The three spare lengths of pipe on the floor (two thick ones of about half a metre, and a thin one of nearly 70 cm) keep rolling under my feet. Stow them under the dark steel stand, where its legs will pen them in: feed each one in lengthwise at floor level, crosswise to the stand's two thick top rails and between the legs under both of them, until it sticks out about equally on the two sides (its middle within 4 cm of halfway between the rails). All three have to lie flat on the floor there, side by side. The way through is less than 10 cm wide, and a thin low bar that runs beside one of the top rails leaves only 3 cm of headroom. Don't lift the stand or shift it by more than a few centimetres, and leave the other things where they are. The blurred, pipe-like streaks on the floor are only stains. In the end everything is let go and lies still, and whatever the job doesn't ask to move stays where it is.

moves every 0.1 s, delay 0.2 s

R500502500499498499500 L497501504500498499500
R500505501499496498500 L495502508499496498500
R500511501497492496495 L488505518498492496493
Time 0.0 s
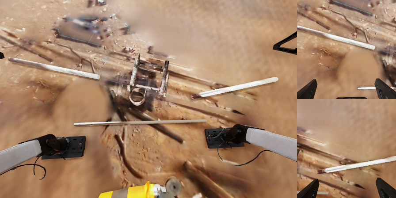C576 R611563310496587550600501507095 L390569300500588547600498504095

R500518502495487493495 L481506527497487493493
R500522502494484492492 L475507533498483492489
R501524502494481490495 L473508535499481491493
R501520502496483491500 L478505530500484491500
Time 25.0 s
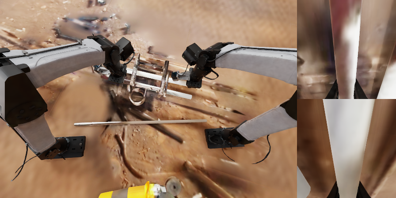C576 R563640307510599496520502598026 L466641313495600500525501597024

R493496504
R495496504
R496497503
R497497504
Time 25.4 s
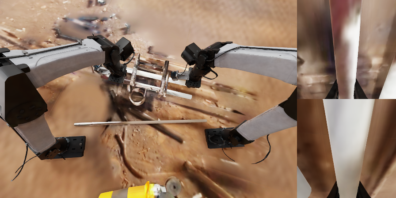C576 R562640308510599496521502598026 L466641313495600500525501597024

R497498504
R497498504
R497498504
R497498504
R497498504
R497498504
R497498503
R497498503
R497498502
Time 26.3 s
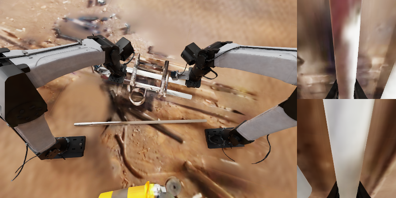C576 R562640308511599496522502598026 L466641313495600500525501597024

R498498502
R498499502
R498499502
R498499502
R498499502
R498499502
R498499502
R498499502501499501522 L500501500500500500523
R498499502501499501522 L500501500500500500523
R498499502500499501518 L500500500500500500519
R502500498 L499499501
R504501495 L498498501
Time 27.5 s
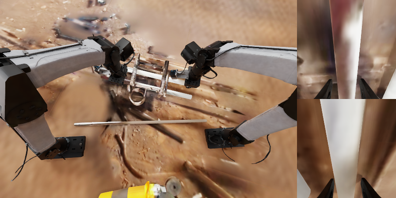C576 R561639310508600498522500598046 L466642313496600500525501597046

R506502493498499497500 L498498501
R506491493498499497500 L497487501
R507480493498499497500 L497476501
R506475492498499497500 L497470501
R507473490498499497500 L497465502
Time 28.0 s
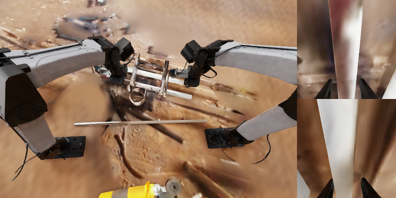C576 R560638311507600499522500598046 L466642313497600499525501597046

R504474480497498497500 L488459502
R502475471496498497500 L479454503
R501478469496498497500 L476456503
R497480462497498498500 L468457506
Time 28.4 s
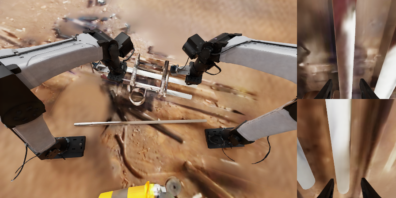C576 R558631311506600500521498598046 L466635313497600500526501597046

R495484457497498498500 L464460506
R493487450496497498500 L461461506
R492493448495497497500 L468466504
R491497450496498497500 L475471502
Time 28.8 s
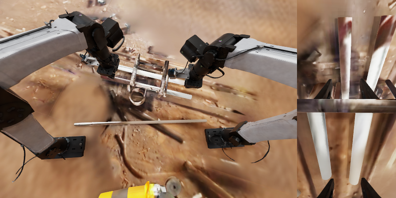C576 R552624302503600502516497599046 L459624316497600500524501597046

R490499451496499497500 L481476500
R497500462497500497500 L486481500
R495501465497501497500 L489484500
R492502466497500497500 L492485500
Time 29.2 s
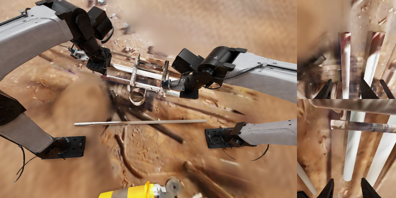C576 R544622289501600501509499600046 L452619317497600499525502597046

R486503462498499497500 L494486500
R490503468498499497500 L494486501
R489503471498500497500 L494486501
R485504473499500497500 L494486501
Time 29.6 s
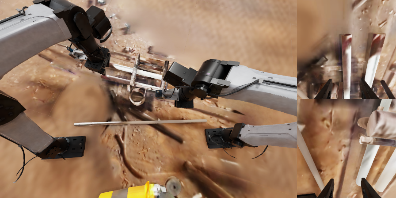C576 R536621279500600501505499600046 L451619317497600498526503597046

R479504472499499498500 L494486501
R483506476499499497500 L494486501
R482507479499500497500 L494486501
R479507481500500497500 L494486501
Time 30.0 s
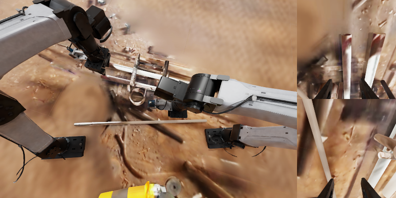C576 R528621270498600500501500600046 L451619317497600498526502597046

R472508478 L495488502
R481508481500499497500 L495492501
R482510484500500496500 L496498501
R484511488500500496500 L497501500
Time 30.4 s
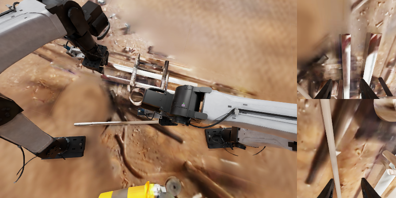C576 R518622263496600500498500600046 L451615317497600500526501597046

R482512489500500496500 L497501501
R486512488500500495500 L498501501
R495510493500500495500 L498502501
R499511495500501495500 L498502502
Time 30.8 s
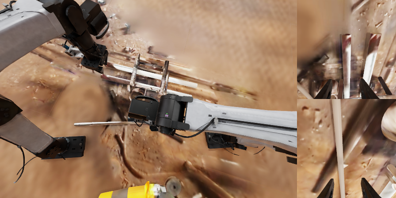C576 R509623259495600500496500600046 L450615317497600500526501597046

R502513496500501494500 L498501502
R501514496500500494500 L498501502
R501514495501500495500 L498501502
R502513496501500495500 L498501502
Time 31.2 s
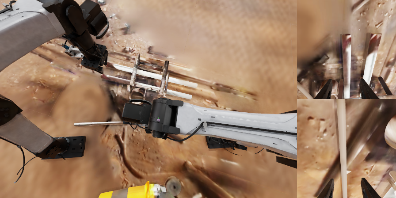C576 R505624257495600499496500600046 L450615317497600499526501597046

R503511498501500496500 L498502502
R503513500501500496500 L498502502
R505515501501501496500 L498502501
R505515501501501496500 L498502501
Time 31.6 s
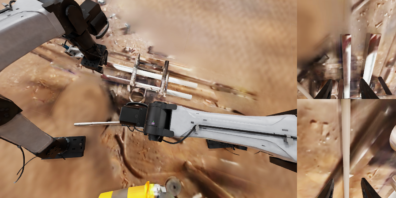C576 R503626255495600499495501600046 L450615317497600500526501597046

R507514500501501495500 L499502501
R509513500501500495500 L499502501
R510512500501500494500 L499502501
R510511500501500495500 L499502501
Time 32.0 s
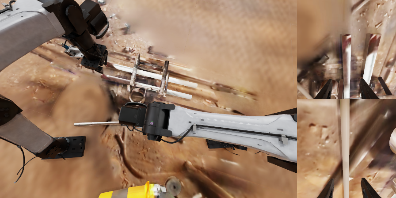C576 R502627256494600499495500600046 L450615317497600500526501597046

R510511500501500494500 L498502501
R511511500501500494500 L499502501
R511511500501500494500 L499502501
R511511500501500494500 L499502501
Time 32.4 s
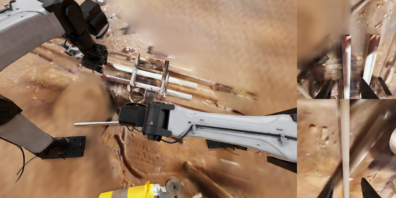C576 R502627255494600499495500600046 L450615317497600500526501597046

R511511500501500494500 L500502501
R511511500501500494500
R511510500501500495500
R510508501500500495500
R508505501500500497500
R505503501
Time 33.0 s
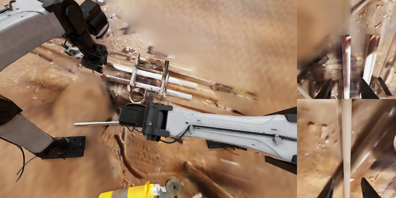C576 R503629255496600499495501600046 L450615317496600500526501597046

R504502502
R504501502
R504501502
R504501502
R504501502
R504501502
R504501502
R504501502
R504501502
R503500501
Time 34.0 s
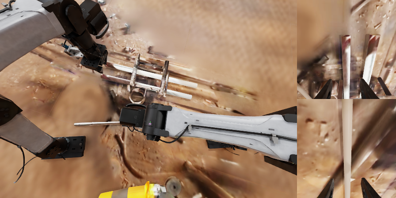C576 R504630255498600499495501600046 L450614317496600500526501597046

R502500501
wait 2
R501504501
R500508501
R499517501
R495524501
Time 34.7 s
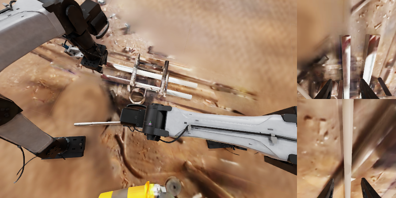C576 R505631255499600499495501600046 L450615317496600500526501597046

R494526501
R493524502
R492515502501501503500
R491509502501501503500
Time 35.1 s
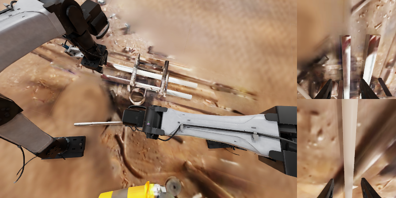C576 R506638254502600498495502600046 L450615317496600500526501597046

R492504502501500503500
R493503502
R494503502501501502460
R493503502501501502460
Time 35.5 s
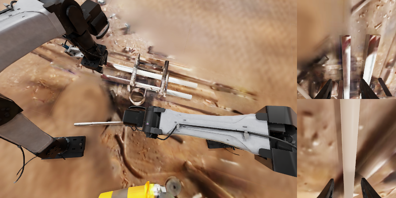C576 R505640254501600498495502600046 L450615317496600500526501597046

R494503502501501502476
R495503501501501502488
R495503501501501502487
R495503501500500502487
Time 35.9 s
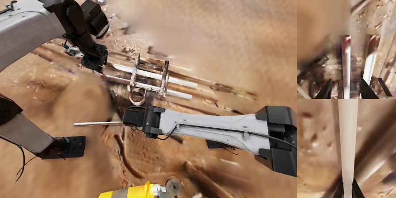C576 R505640255501600499495501600014 L450615317496600500526501597046

R495493501
R495483501
R495477501
R496472502
R498459507
R501448511501501503490
R508434519501500504490
R514423525501500506490
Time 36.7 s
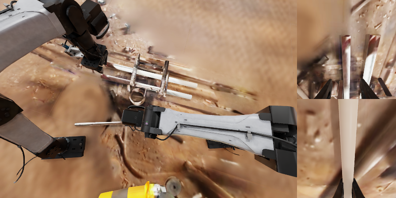C576 R506637255504600498495502600014 L450615317496600500526501597046

R508433520502499508490
R517439520502499508490
R527447520502499507490
R537457518501499505490
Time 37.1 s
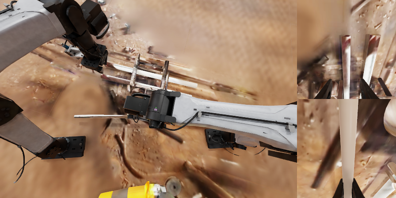C576 R511623262505600498498502600014 L450615317496600500526501597046

R543464517501500505490
R543471515501501505490
R526477508501499505490
R524479508502499506490
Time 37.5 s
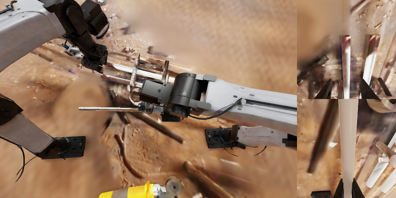C576 R524615267504600498501502600014 L450615317496600500526501597046

R526481510502499507490
R534481511502500507490
R524480511503500508490
R523481509503500508490
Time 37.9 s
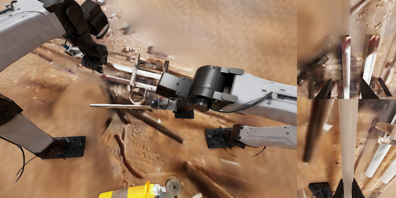C576 R535613270506600497502503600014 L450615317496600500526501597046

R527484508503499507490
R535486508502499506490
R525485508502499506490
R525485506503499506490
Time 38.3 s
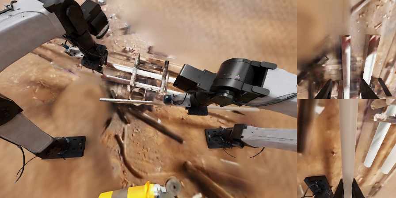C576 R547611272504600497506502600014 L450615317496600500526501597046

R528488506503498506490
R536490505502499506490
R526489506503499506490
R525489505503498505490
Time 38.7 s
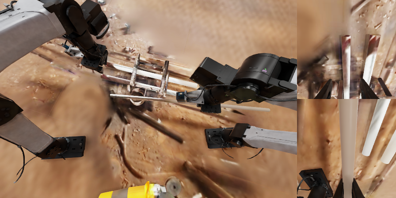C576 R558610274504600497508503600014 L450615317496600500526501597046

R528490505503497505490
R537491506502498505490
R528490504502498505490
R527491503502497504490
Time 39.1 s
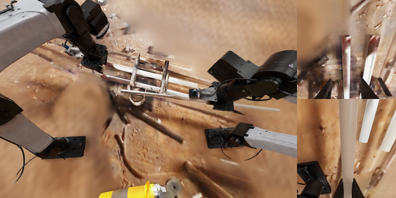C576 R569610276503600497512502599014 L450615317496600500526501597046

R528492503502496504490
R537493504502497504490
R527492502503497504490
R526492502503495504490
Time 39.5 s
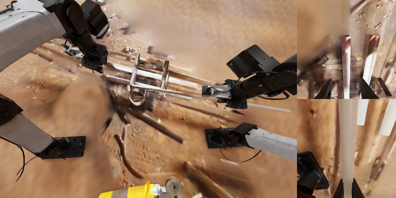C576 R581609278502600497516503599014 L450615317496600500526501597046

R528493503503495503490
R537493505502497503490
R526493503503496503490
R526494503503494503490
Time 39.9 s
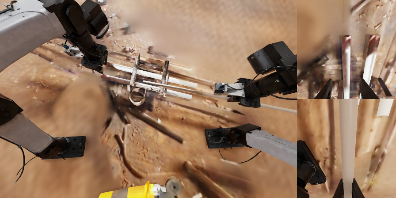C576 R593609279501600497519503598014 L450615317496600500526501597046

R529494503503494503490
R537495505503496503490
R525495505504495502490
R524498507504493502490
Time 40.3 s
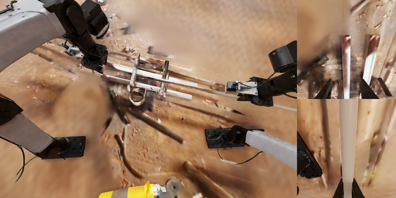C576 R605609280500600496522504598014 L450615317496600500526501597046

R527501509504494502490
R536504510504497502490
R537511511505497501490
R534516511506496501490
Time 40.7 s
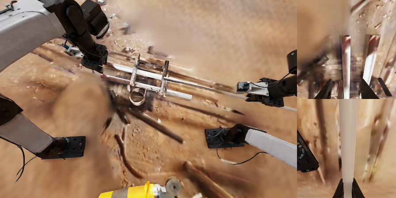C576 R615610279499600495523505597014 L450615317496600500526501597046

R527516510505495501490
R519519509505495501490
R513518510505495500490
R509518509505496500490
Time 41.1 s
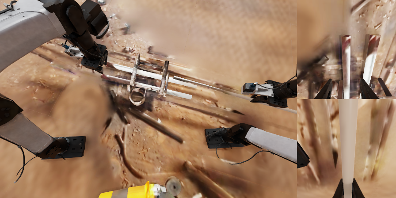C576 R626617280498600495526506597014 L450615317496600500526501597046

R507511509505497500490
R505509508505498500490
R502507508505498500490
R500508506504498500490
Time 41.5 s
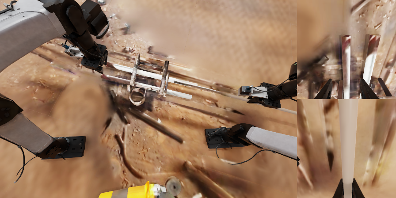C576 R629624280498600495523505597014 L450615317496600500526501597046

R500507505504498501490
R500505506504498501490
R500502506504499501490
R500502506504499501490
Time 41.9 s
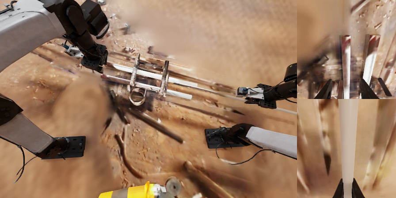C576 R629627280499600496522504597014 L450615317496600500526501597046

R499503506503499501490
R499503505503499501490
R498501505503499501490
R499498505503499501490
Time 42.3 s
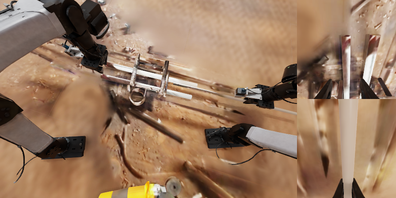C576 R630629281499600497522504597014 L450615317496600500526501597046

R499496505503499501490
R499496504503499501490
R498496504503499501490
R498496504503499501490
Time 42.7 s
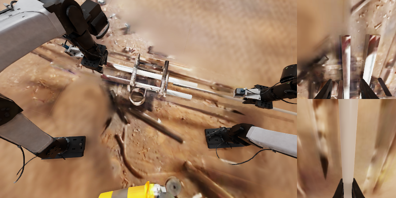C576 R630630281499600497522503597014 L450615317496600500526501597046

R498496504503499501490
R498496504503499501490
R498496504503499501490
R498496504503499501490
R498496504503499501490
R499496504
R499496503
R500497502
R500498501
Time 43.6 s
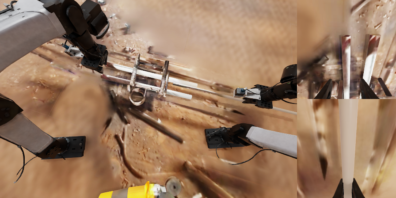C576 R629630281498600498521502598014 L450615317496600500526501597046

R501498501
R501498501
R501498501
R501498501
R501498501
R501498501
R501498501
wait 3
R500502501
R500505501500501499490
R496511502499501498490
R492517503499501496490
R480521505498501496490
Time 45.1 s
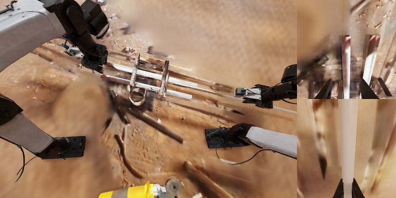C576 R629630282498600500521501598014 L450615317496600500526501597046

R471522506497502495490
R465516508498504496490
R463511509499506496490
R464509506498507499490
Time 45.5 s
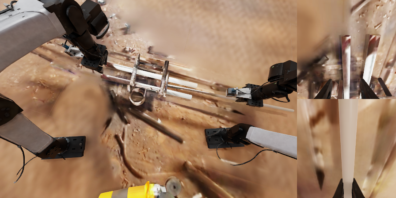C576 R622634284502600499517500598014 L450615317496600500526501597046

R465507505498508499490
R464507505498508499490
R467507505498507499490
R466506507498507499490
